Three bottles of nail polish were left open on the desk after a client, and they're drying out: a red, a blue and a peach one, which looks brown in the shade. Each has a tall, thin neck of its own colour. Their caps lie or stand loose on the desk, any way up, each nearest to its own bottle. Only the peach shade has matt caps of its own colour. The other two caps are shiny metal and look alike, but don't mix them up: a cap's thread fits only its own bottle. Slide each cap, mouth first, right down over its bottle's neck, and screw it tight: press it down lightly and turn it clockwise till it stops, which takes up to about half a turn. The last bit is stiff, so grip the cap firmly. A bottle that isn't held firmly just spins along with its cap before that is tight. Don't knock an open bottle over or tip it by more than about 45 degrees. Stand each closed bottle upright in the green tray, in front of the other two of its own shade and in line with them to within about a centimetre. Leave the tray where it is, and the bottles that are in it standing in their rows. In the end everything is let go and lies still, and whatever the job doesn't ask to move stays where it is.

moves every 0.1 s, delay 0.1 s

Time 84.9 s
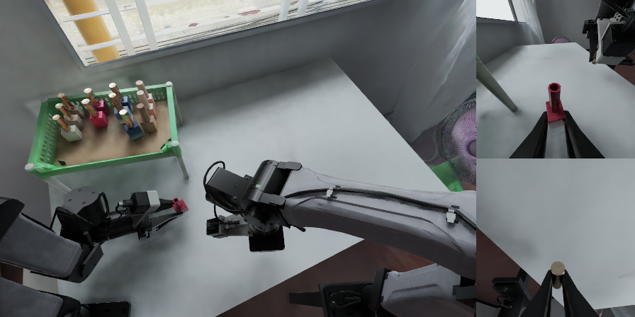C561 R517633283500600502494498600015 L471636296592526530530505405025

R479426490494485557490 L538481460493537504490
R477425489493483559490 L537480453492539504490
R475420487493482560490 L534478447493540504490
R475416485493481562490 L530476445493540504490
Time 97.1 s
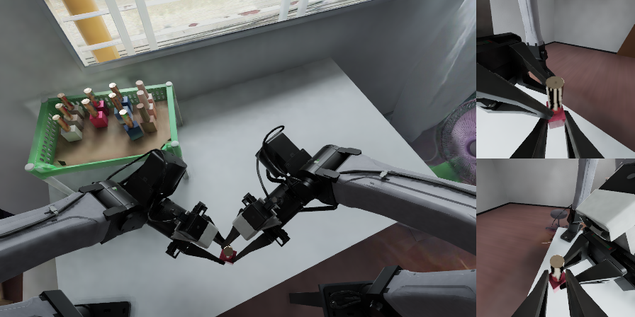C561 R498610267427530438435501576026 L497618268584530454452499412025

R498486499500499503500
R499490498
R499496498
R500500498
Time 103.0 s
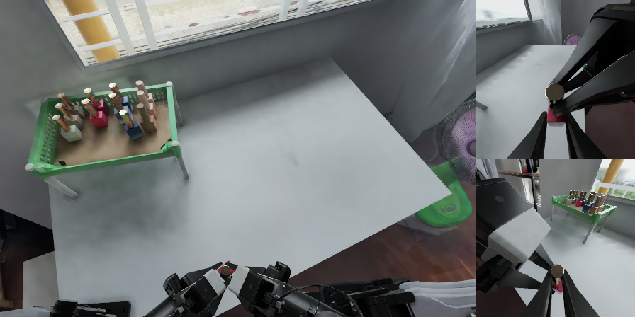C561 R495612262416531545545492589015 L497622263571534562563507423040

R501499502
R501499502
R501498502
R500498502
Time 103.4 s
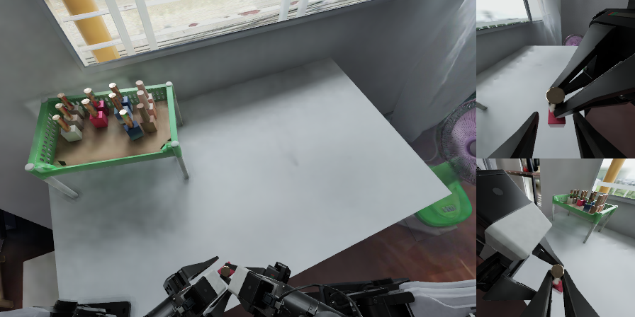C561 R495612262416532545545491589015 L497622263571533562563507423053

R500497502
R500497501 L497499497
R500497500 L494498495
R500497500 L486497491
R500497501 L480497487
R496493504500502501490 L472497485500497502500
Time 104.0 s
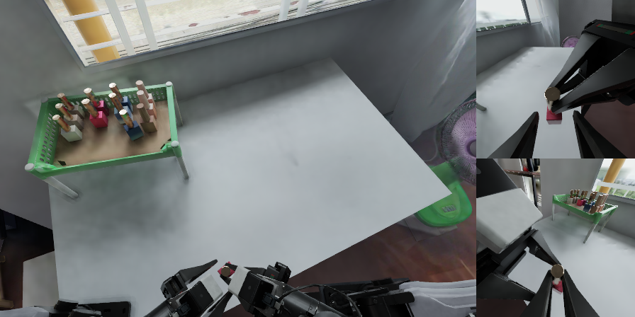C561 R495612262416532545544491589015 L496620260574532560561506421053

R491489506 L466499486500495504500
R473476516499505501490 L466501490501494505500
R455461526499507501490 L469499495501493504500
R437452536498508502490 L475497501502492503500
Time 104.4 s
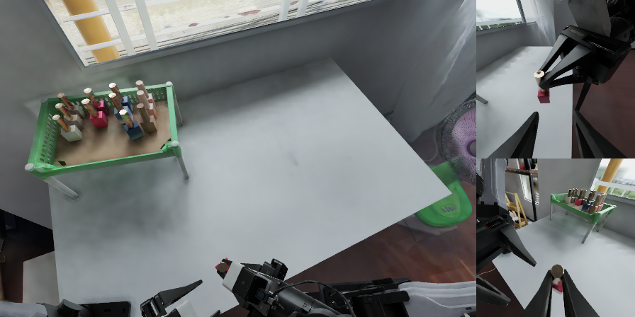C561 R492611265419532548548491587015 L489619251576533556558505419053

R431455540497508501490 L480497504502492502500
R431469545497508498490 L486497507502493501500
R433479549497507496490 L490496507502494500500
R436486554496508496490 L493495507502495500500
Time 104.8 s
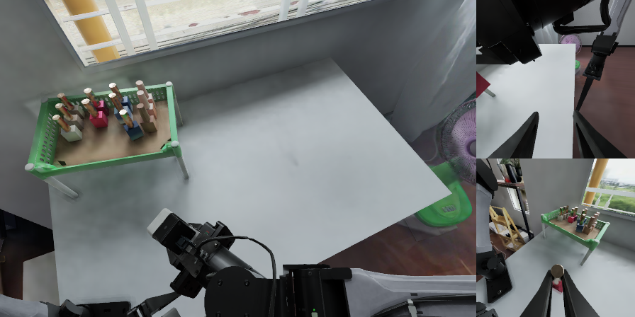C561 R466594281424529559560495580015 L485619251573535559561507421053

R437489557496508496490 L495493505502496499500
R439494560495508496490 L496493504501496499500
R442499563495508496490 L497492504501497498500
R447506566494508496490 L498493503501497499500
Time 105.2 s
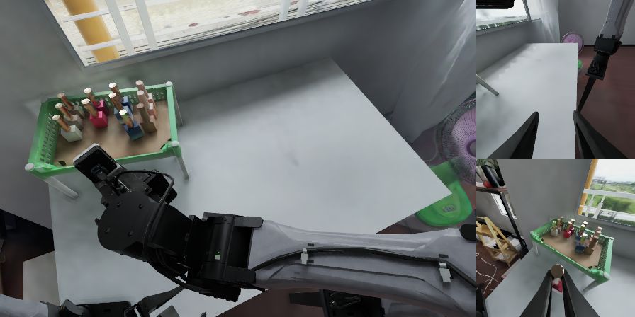C561 R446589298430529566568496574015 L484619251572535560562507422053

R450512568493509495490 L498497503
R456518566493508495490
R460523564493508495490
R471530553492507495490
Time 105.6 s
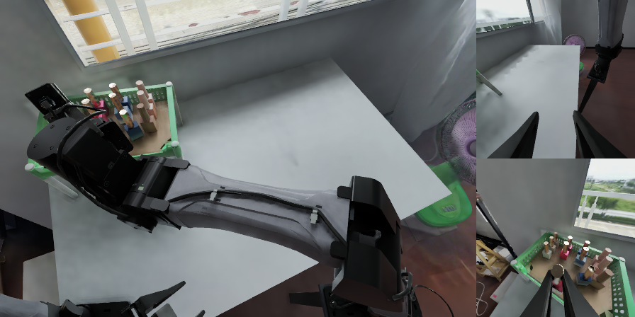C561 R427587321438529572575498566015 L483617252571534562564507423053

R477535545492505495490
R488537529492503494490
R493535518493502494490
R499530507493501493490
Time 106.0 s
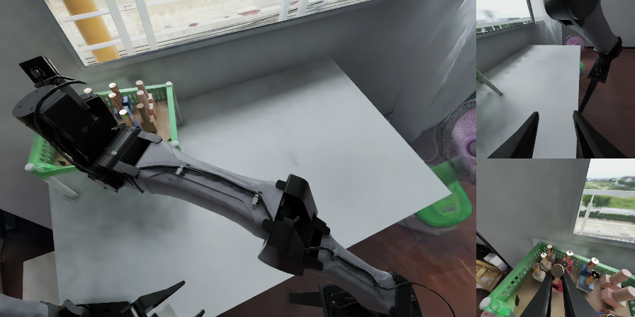C561 R418592336443531576580499561015 L483617252571534562564507423053

R501523502494500495490
R503520501494500495490
R502518501494500497490
R502515501495500498490
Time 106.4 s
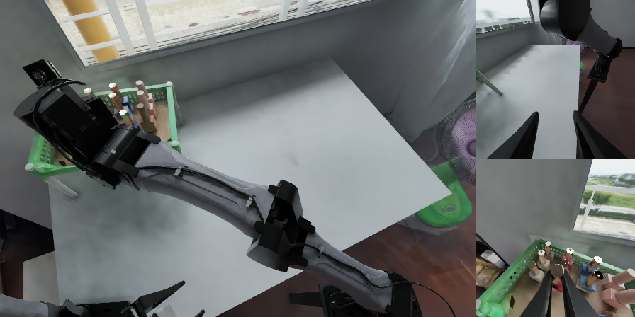C561 R418593337444533576579497561015 L483617252571534562564507423053

R501515501495500498490
R501516502496500498490
R501513502497500498490
R501507502
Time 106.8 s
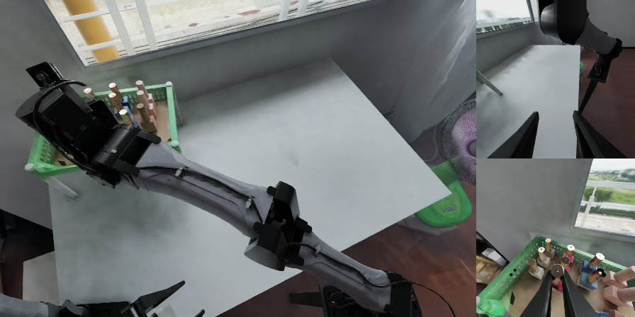C561 R418596337444537574579498561015 L483617252571534562564507423053

hold
R500494500
R499494499
R499496500
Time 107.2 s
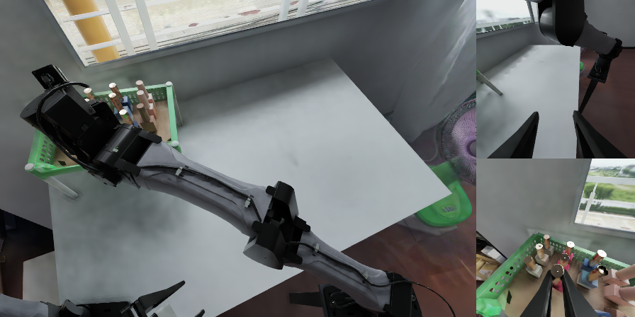C561 R419598337444538574579498561015 L483617252571534562564507423053

R499497500
R499498500
hold
R499503499
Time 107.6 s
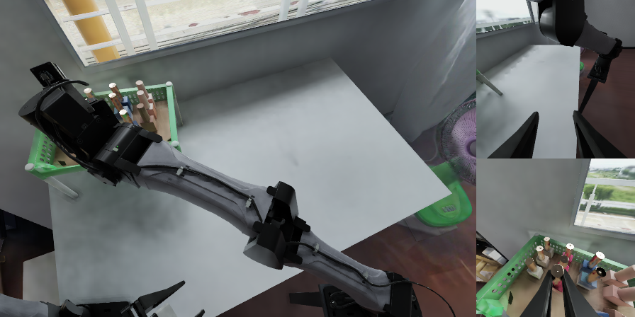C561 R418597337444537574579499561015 L483617252571534562564507423053

R499503500
R500501499
hold
hold
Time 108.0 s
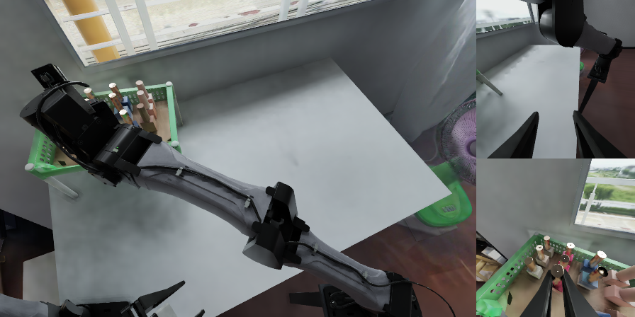C561 R418598337444538574579498561015 L483617252571534562564507423053

hold
R500502499
R500505498
R500512497
R501513496
R501495496503500505490
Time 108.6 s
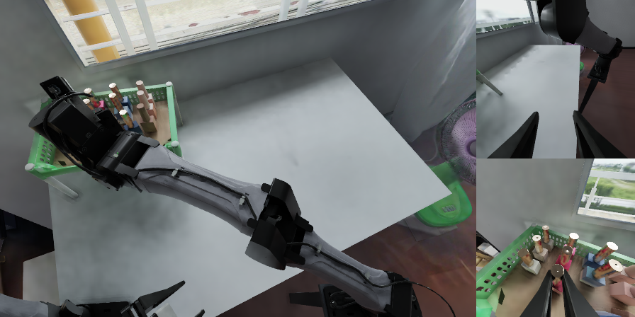C561 R418605337446540574580497561015 L483617252571534562564507423053

R501499496502500504490
R501500497
R502502497
R503502497
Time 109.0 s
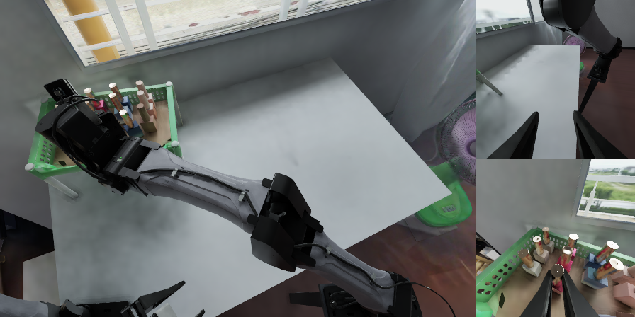C561 R418605337444536575580499560015 L483617252571534562564507423053

R504501497
R505502497
R505501496
R505501496
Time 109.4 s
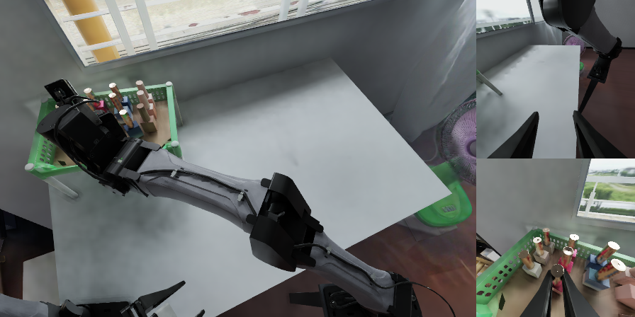C561 R418605338444535575580500560015 L483617252571534562564507423053

R505501497499500497490
R504501498
R503502498
R503501498
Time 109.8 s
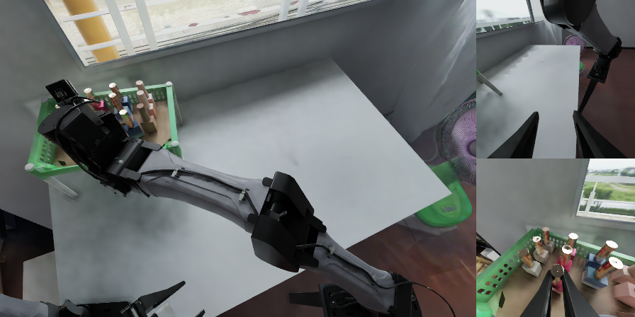C561 R418605337444536575580500560015 L483617252571534562564507423053

R502501498
R502502499
R501502499
R501502499
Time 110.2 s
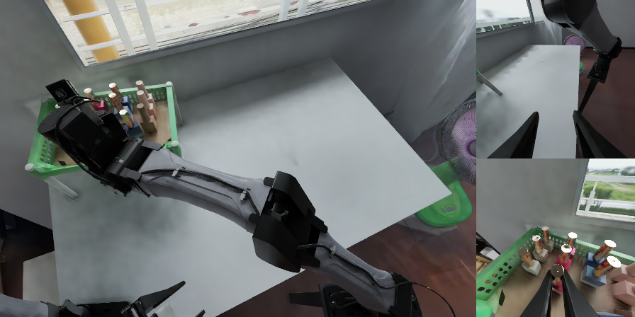C561 R419605337444536575580499560015 L483617252571534562564507423053

hold
hold
hold
hold
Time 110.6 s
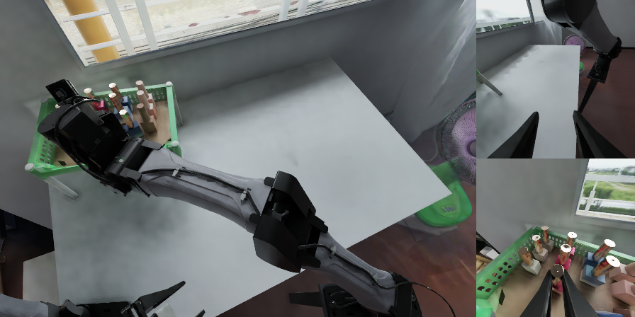C561 R419605337444537574580499560015 L483617252571534562564507423053

R500501500500500500540
R500501500500500500540
R499500500500500500534
R497492501502500503506
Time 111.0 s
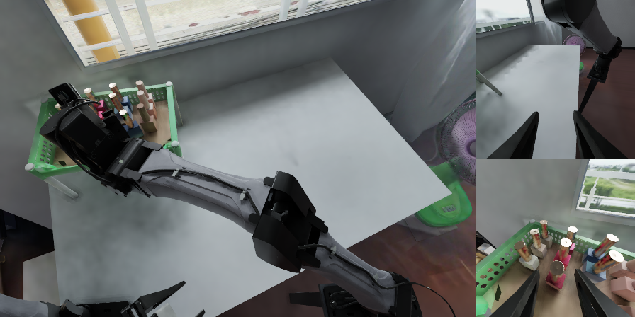C561 R420608337446541574580496560057 L483617252571534562564507423053

R496489502502500505500
R496488502502500505500
R496488502502500505500
R496489502502500505500
R497488500502500504500
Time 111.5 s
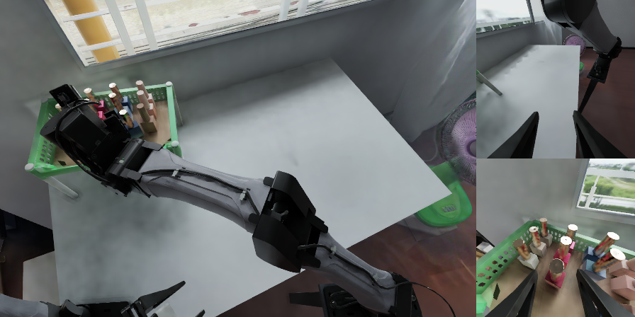C561 R420608337446541574580496560059 L483617252571534562564507423053

R499489499502500504500
R506486489
R513482480
R525473461
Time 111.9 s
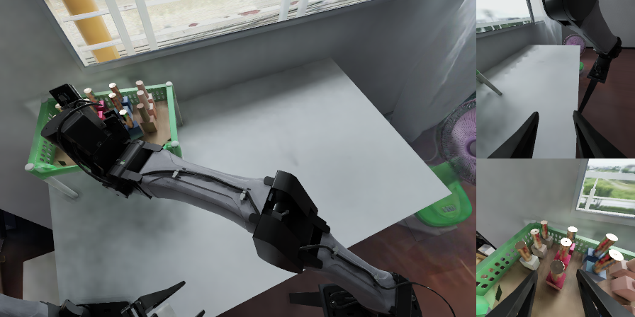C561 R421608335446540574580497560059 L483617252571534562564507423053

R532460449501500504500
R540454439502501506500
R543453437502502507500
R538466451501503506500
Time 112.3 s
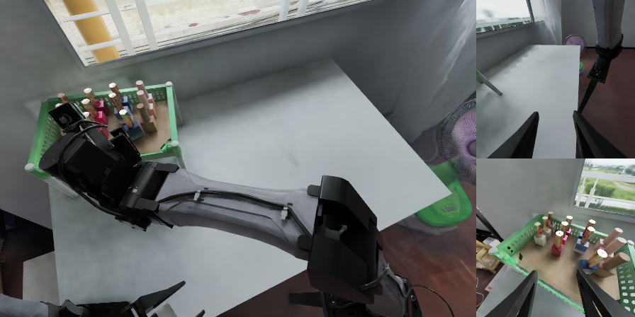C561 R432600318444540573578495562059 L483617252571534562564507423053

R531480467500503504500
R520495487499504502500
R512507498499503499500
R508509503499503499500
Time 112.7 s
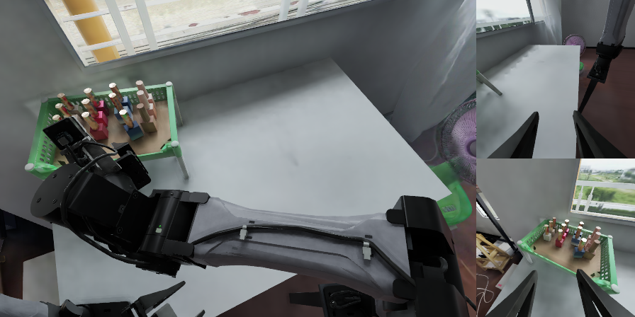C561 R440590306442536573578498562059 L483617252571534562564507423053

R507508504499503499500
R506507503
R506506503
R505506502
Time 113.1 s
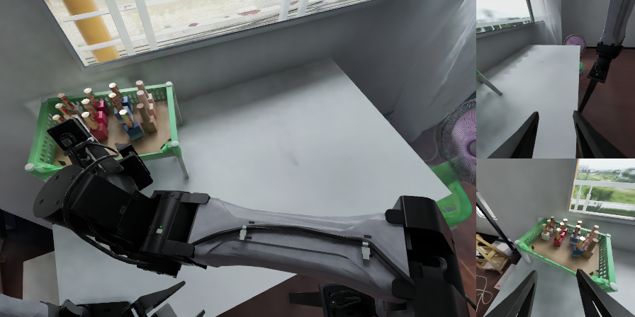C561 R440591306443536574579498561059 L483617252571534562564507423053

R503503501
hold
R501498501
R501498500
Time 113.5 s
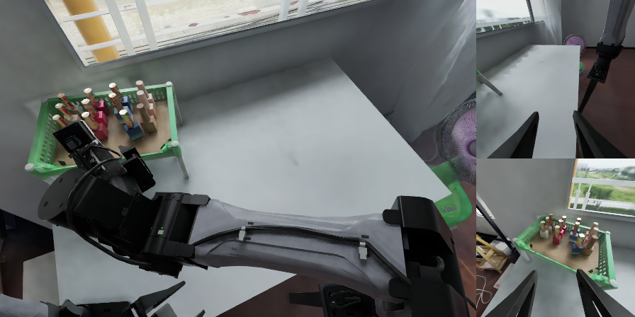C561 R441593306444537574580498561059 L483617252571534562564507423053

R501498500
R501498500
hold
hold
hold
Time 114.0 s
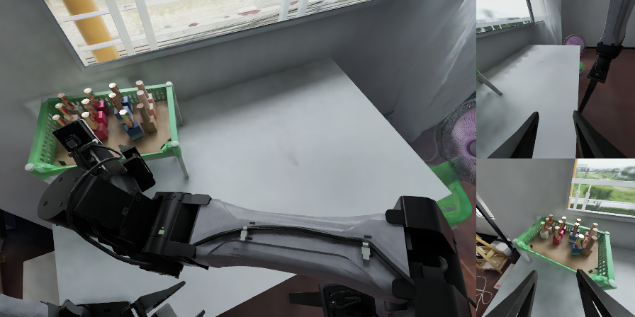C561 R441592306444537574580498561059 L483617252571534562564507423053

hold
hold
R501503507499501500470
R502506515499502500470
R504510531499505500484
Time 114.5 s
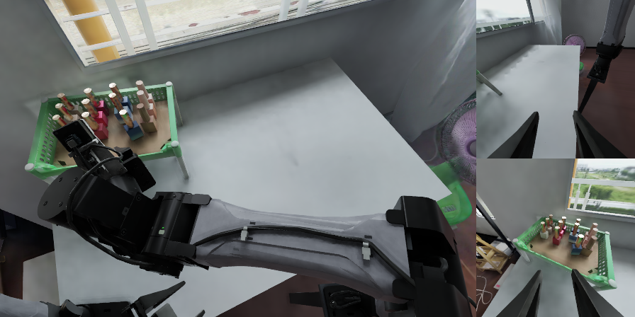C561 R442592307445537575580498560030 L483617252571534562564507423053

R505515546499508500500
R503520554498509501500
R498525556498509501500
R494525544498506501500
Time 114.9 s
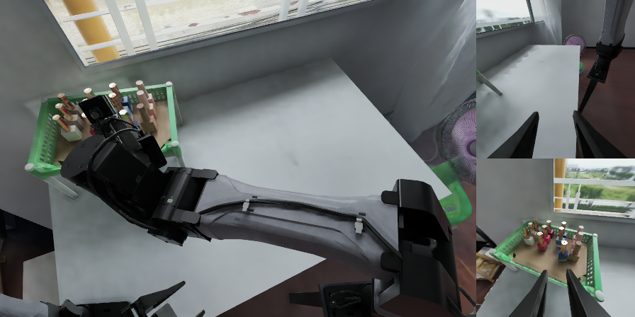C561 R446593320452537580586499552029 L483617252571534562564507423053

R492521532498503501500
R489514516
R486509508
R486509504499498502500
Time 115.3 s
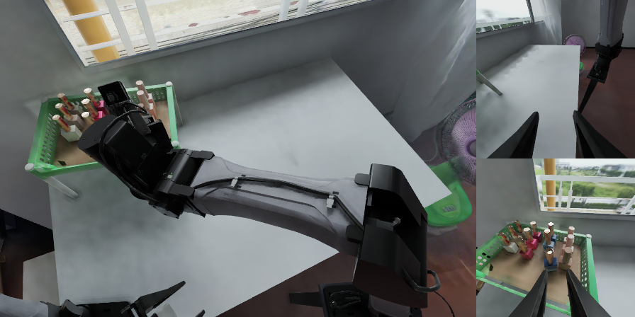C561 R447597330458537583589499546029 L483617252571534562564507423053

R486511504498498501500
R487512504498498500500
R487512503498497500500
R491514502498498499500
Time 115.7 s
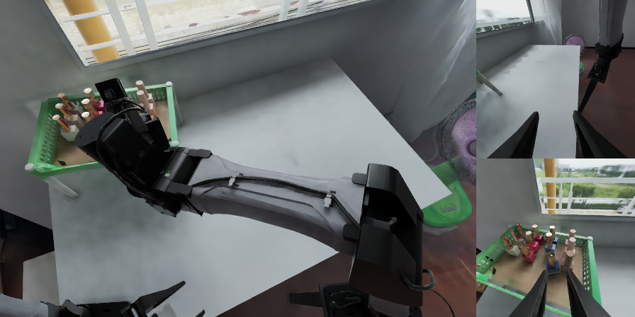C561 R446596330457537582589501546029 L483617252571534562564507423053

R495510501
R497503502
R499498501
R500497501
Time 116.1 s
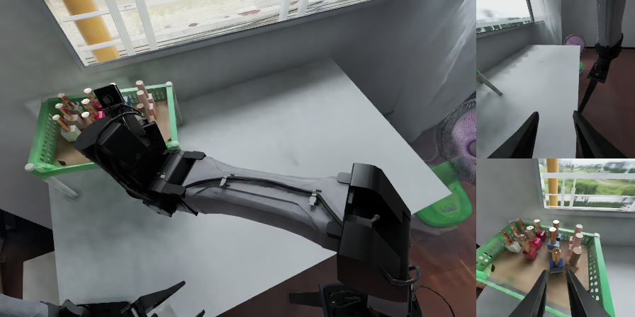C561 R443599330456538581588501548029 L483617252571534562564507423053

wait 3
R500501503
R499501505
R496503510
R493507513
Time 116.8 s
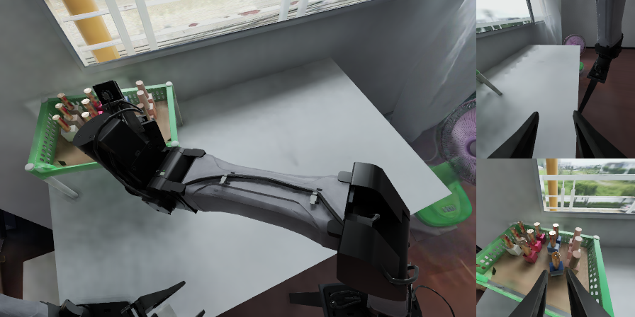C561 R443598332456537581588502547029 L483617252571534562564507423053

R491510515
R491512515500499497500
R493511511500498497500
R495510507499498496500
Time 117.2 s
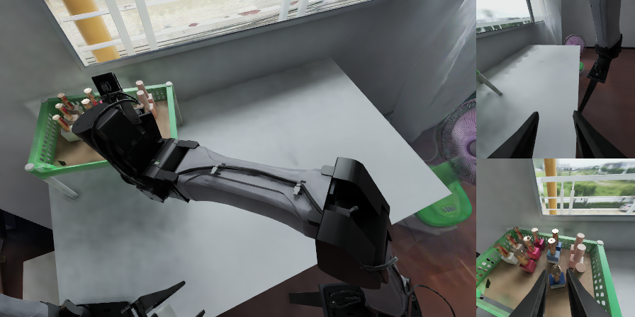C561 R440600338456536582589504546029 L483617252571534562564507423053

R497507503500498496500
R498505500500498496500
R500507498500498495500
R500507498500498495500
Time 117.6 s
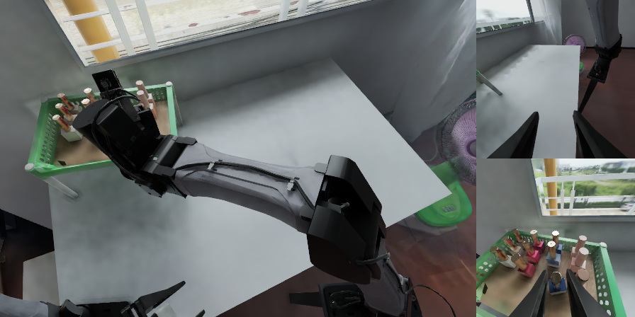C561 R439600339455536582588505546029 L483617252571534562564507423053

R500507498500498495500
R500507498500498495500
R501507498500499495500
R501507498499499496500
R501506498499500497500
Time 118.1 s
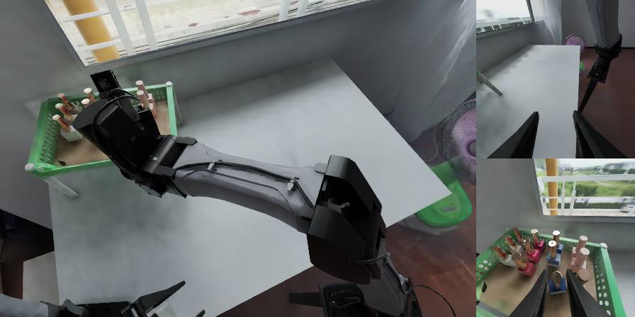C561 R439600338455537581588502547029 L483617252571534562564507423053

R500505499
R500504499
hold
R500498499
